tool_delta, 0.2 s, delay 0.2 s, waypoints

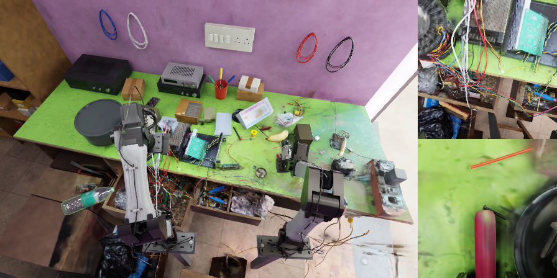R 339 969 517, -5 83 55, 100 0 10, 29. L -210 681 441, 3 89 45, 100 -2 -3, 92. Camera 983, -1 82 57, 100 2 0

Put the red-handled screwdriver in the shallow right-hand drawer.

R497498501501499499471 L500500500500500500500
